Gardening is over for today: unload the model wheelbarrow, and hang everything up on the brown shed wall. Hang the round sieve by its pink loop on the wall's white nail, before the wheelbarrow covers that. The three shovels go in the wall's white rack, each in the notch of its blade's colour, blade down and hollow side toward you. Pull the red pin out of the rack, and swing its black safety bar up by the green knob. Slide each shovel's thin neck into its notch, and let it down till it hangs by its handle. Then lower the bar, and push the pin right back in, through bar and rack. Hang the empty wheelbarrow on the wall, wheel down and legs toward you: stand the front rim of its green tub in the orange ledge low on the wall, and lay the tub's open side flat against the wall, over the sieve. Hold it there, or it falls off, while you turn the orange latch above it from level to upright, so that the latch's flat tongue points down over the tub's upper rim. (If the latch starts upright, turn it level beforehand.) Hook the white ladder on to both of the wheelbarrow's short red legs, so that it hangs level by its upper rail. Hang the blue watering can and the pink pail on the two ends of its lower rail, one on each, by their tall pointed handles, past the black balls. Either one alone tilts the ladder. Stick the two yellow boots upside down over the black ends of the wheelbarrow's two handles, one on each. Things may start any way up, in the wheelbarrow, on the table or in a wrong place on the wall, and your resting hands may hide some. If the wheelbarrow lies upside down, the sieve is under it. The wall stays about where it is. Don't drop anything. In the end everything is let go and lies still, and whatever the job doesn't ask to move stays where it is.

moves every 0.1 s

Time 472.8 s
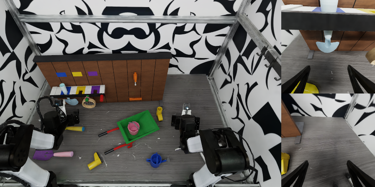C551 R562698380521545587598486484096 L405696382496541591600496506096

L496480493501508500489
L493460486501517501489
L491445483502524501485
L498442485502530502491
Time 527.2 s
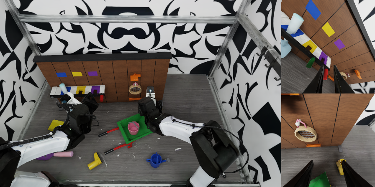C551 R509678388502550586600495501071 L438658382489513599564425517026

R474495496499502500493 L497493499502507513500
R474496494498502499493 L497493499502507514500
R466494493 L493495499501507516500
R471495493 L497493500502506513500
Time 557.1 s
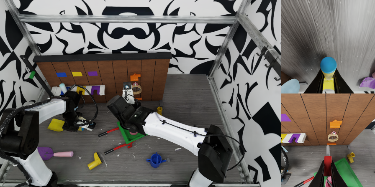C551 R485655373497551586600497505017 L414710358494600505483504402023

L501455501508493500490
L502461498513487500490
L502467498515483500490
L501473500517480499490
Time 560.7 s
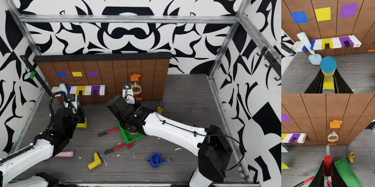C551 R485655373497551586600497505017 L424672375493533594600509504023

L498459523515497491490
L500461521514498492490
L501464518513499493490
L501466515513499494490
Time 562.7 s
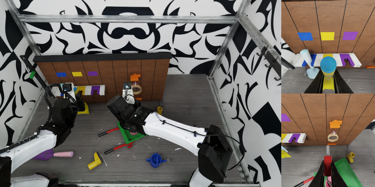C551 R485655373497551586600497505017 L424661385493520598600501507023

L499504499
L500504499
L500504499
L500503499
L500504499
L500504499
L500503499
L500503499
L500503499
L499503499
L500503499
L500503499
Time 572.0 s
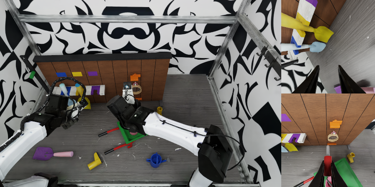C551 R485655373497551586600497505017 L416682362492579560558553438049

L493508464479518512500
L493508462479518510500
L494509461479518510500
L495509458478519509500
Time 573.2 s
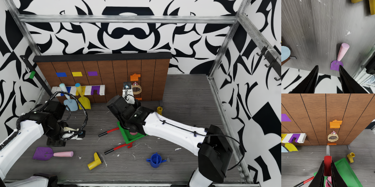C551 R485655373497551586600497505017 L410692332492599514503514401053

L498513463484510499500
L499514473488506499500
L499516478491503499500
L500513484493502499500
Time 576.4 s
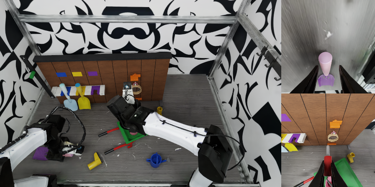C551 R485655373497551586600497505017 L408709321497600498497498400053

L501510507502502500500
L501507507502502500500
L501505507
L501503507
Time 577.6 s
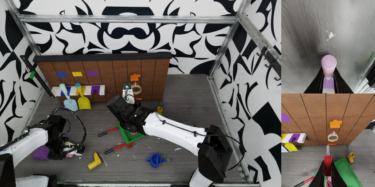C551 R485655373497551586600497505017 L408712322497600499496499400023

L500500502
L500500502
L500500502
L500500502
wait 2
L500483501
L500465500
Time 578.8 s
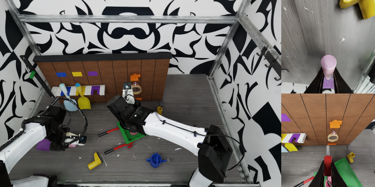C551 R485655373497551586600497505017 L414700331503599510500510401023

L524481514504483489490
L525480521507482488490
L527479527510480487490
L522481523509483489490
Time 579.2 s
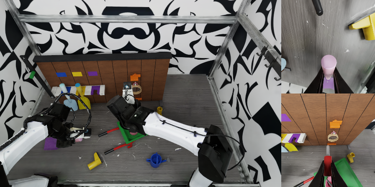C551 R485655373497551586600497505017 L422697336512598517514516402023

L524478527511482488490
L525476531512480486490
L529472535515478484490
L530468538517477482490
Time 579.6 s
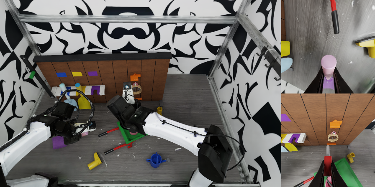C551 R485655373497551586600497505017 L429695343518594528531522407023

L528467538518476482490
L526465538518476481490
L523465536519475481490
L519467534519475482490
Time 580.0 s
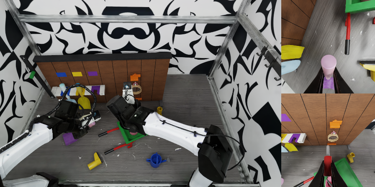C551 R485655373497551586600497505017 L439689352526585545550528418023

L515468531518474482490
L511468531519474482490
L509465531519473482490
L508464530520474481490
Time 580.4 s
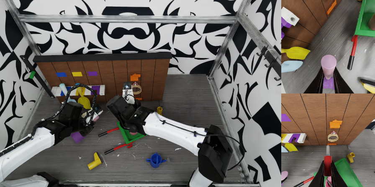C551 R485655373497551586600497505017 L444686358527575560568529433023

L506461529521474481490
L503460527522473480490
L501459526522473480490
L500457525522473480490
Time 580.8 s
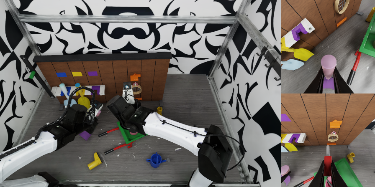C551 R485655373497551586600497505017 L448681363524563574583527451023

L497456523523473479490
L495456521523472479490
L491458518522472479490
L488458517522472478490
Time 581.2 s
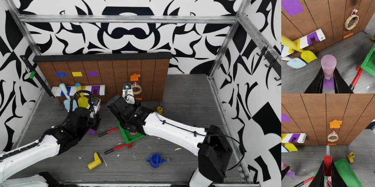C551 R485655373497551586600497505016 L449674367516547587594520472023

L485460514522472478490
L483461511522473478490
L483463518520475480490
L482463525519477481490
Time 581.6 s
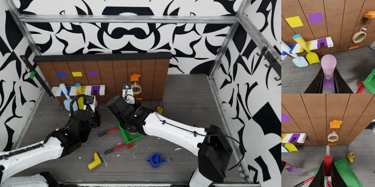C551 R485655373497551586600497505017 L447670371504533594599510492023

L485468523515482485490
L488468523513487488490
L490465524512490489490
L493466524511492490490
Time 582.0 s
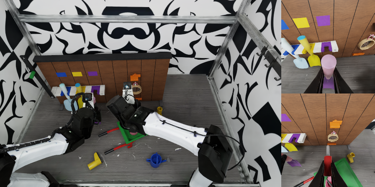C551 R485655373497551586600497505017 L444669377497528596600506502023

L495470521509494492490
L497473518508496492490
L498474517508497493490
L499474516507497493490
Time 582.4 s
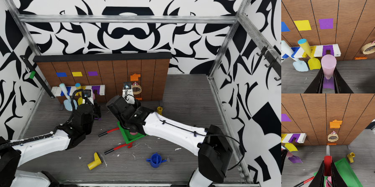C551 R485655373497551586600497505017 L443668381495527596600504504023

L499474516507497494490
L499474515507497494490
L499476512507497494490
L499477509507498494490
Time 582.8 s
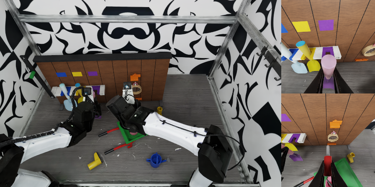C551 R485655373497551586600497505017 L443667383495527596600504504023

L499476508507498494490
L499476507507497494490
L499476507507497494490
L499476507507497495490
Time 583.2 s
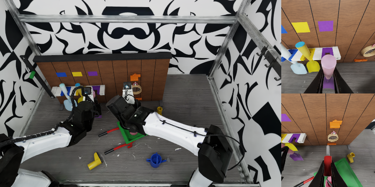C551 R485655373497551586600497505017 L444666384496526597600502504023

L498479506506497495490
L497485504505497496490
L496493501502497498490
L497497500
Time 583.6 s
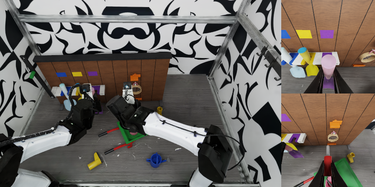C551 R485655373497551586600497505017 L444662385495521598600498505023

L498499499
hold
hold
hold
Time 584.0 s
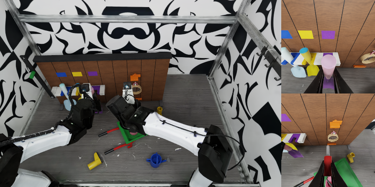C551 R485655373497551586600497505017 L443661385494521598600498507023

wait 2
L500500502
L499500505
L499499508
L498501509
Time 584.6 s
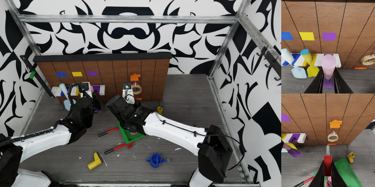C551 R485655373497551586600497505017 L442660386493520598600497508023

L500504510
L501507511
L502508511
L503507510499503501490
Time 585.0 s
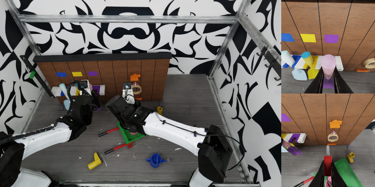C551 R485655373497551586600497505017 L441659389491520598599497510023

L504506510499503501490
L504505511500503501490
L504503513
L504502512
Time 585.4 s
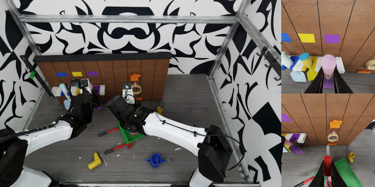C551 R485655373497551586600497505017 L440660391491521597599497510023

L505501512500503501490
L505501512500503501490
L504501512500503501490
L503503512500503501490
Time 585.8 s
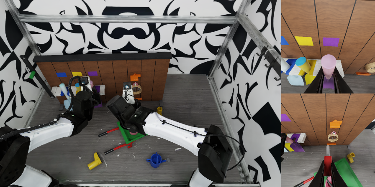C551 R485655373497551586600497505017 L441659394492520598600496509023

L502505511499503502490
L501505512
L500504513
L499504512
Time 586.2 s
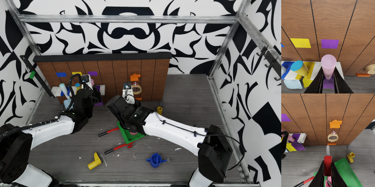C551 R485655373497551586600497505017 L442659397494521598600496507023

L500505509
L500505506
L500509505
L500512505
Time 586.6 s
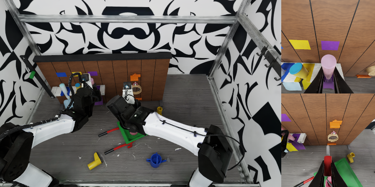C551 R485655373497551586600497505017 L441659398494520598600496508023

L500515505
L501518505
L501519503499501503490
L501518503
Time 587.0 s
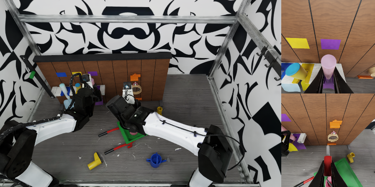C551 R485655373497551586600497505017 L441661399493520598600496508023

L501518502
L500520501
L500521500498501503490
L499518500498501503490
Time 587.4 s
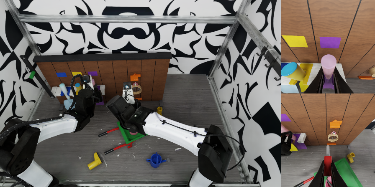C551 R485655373497551586600497505017 L442662400493519598600495508023

L499515500498501502490
L499514499498501502490
L499515499498501503490
L500515499498501503490
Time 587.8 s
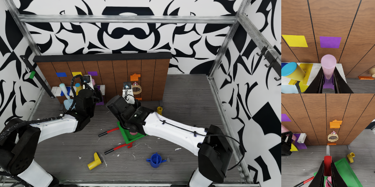C551 R485655373497551586600497505017 L442663400493519598600495508023

L500514499498501503490
L499511499498501502490
L499509499497501502490
L499509499497501502490
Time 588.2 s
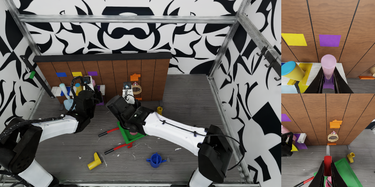C551 R485655373497551586600497505017 L442663400494518598600496507023

L499509499497500502490
L499509499497500502490
L499509499497500501490
L499509499497500501490
L499509499497500501490
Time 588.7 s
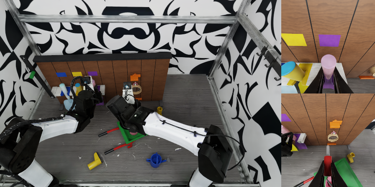C551 R485655373497551586600497505017 L442664400494518598600496506023

L499508499497500501490
L499508499497500501490
L499508499497500501490
L499507499497500501490
L499507499
L499507499
L499506499
L499505499
L500500500500500500490
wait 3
L500503499
L500506498
L499508497
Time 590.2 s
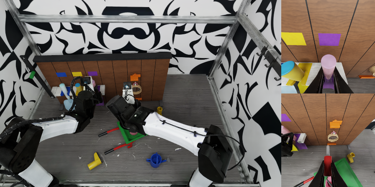C551 R485655373497551586600497505017 L442664400495518598600496506023

L499508497
L499508497
L499507498
L499507498
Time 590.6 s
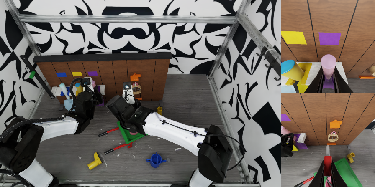C551 R485655373497551586600497505017 L442664400495516599600495505023

L499507498
L499507498
L499507498
L499507498
L499507498
L500501498
L500496498499500500490
L500496498
L500496497
L500496497
L500496497
L500496497
L500496497
L500495497
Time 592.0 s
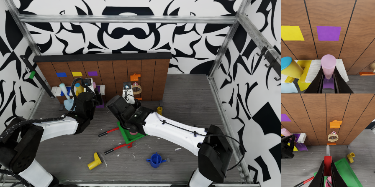C551 R485655373497551586600497505017 L442667399496520598600497505023

L499487499503499499490
L499487499504499499490
L499487499504499499490
L499487499504499499518
L499487499503499499518
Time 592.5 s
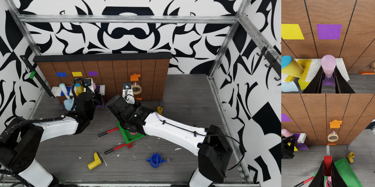C551 R485655373497551586600497505017 L442669398495523597600499505033

L500486499504499498513
L502478502507499497500
L503477503508500496500
L504478504508500496500
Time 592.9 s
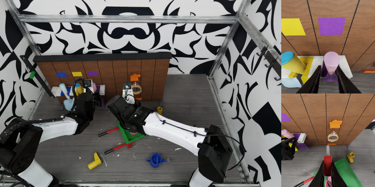C551 R485655373497551586600497505017 L440670398493525597600501507040

L504478504508501496500
L504479504508501496500
L504478489507501496500
L505480474505501497500
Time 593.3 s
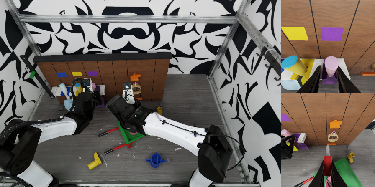C551 R485655373497551586600497505017 L441665397494520598600498507040

L503487469503500498500
L491490471499500499500
L478495477496499499500
L471496477493500499500
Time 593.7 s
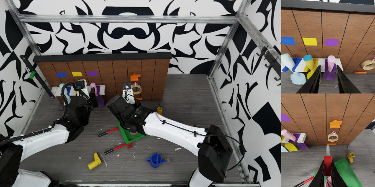C551 R485655373497551586600497505017 L438655388494514599600494507040

L460492477491501497500
L455491477489503497500
L451492477487504496500
L454494477486506495500
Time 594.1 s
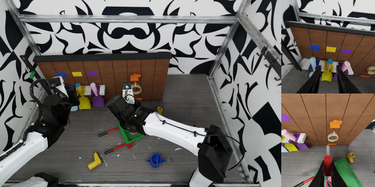C551 R485655373497551586600497505017 L418643380489514598599488512040

L458493478486508493500
L461489479487510491500
L462486478488511490500
L464485478489512489500
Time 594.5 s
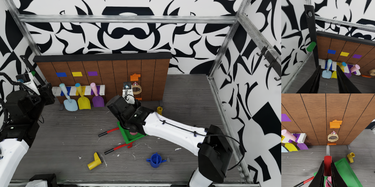C551 R485655373497551586600497505017 L397633373487519597597482516040

L467485479491513487500
L470484480492513486500
L488495495493514488500
L505507509494514490500
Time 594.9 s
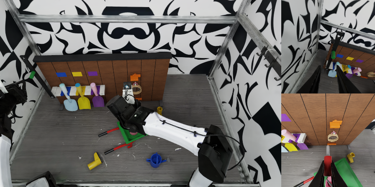C551 R485655373497551586600497505017 L381623368489521597595475516040

L516517517494514492500
L512516515495510494500
L507511513497506495500
L505506513498505496500
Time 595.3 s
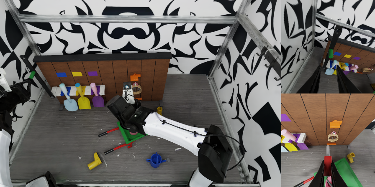C551 R485655373497551586600497505017 L383627371497525597595471511040

L504504514499504497500
L503502514499504498500
L503499512500503498500
L503497509501503499500
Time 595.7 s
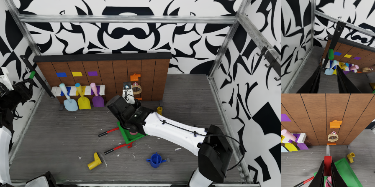C551 R485655373497551586600497505017 L384629373498527596595470510040

L503497507501503499500
L502498506
L502499506
L502499506
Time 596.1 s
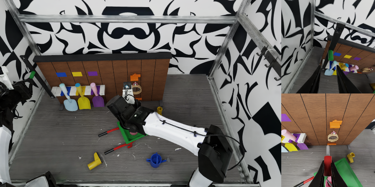C551 R485655373497551586600497505017 L383628374499526596595470510040

L503499505
L503499502
L503498501
L502499500
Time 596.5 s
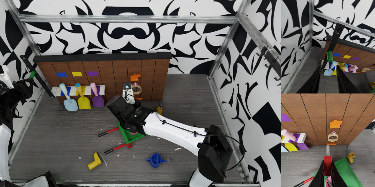C551 R485655373497551586600497505017 L384628375501526597595469508040

hold
hold
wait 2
L501503509
L502504516
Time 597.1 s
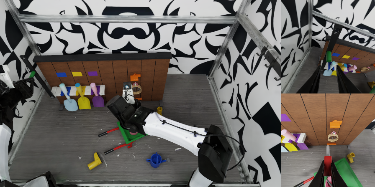C551 R485655373497551586600497505017 L385628376503526597595469506040

L501505520501500500500
L497503517
L495499513502497501486
L495498511502497501486
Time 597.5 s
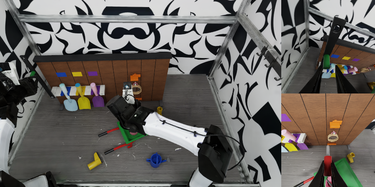C551 R485655373497551586600497505016 L387630381505526596595468504030

L495499510501497501492
L494499510501497501500
L495499510501497501500
L495499510501497501500
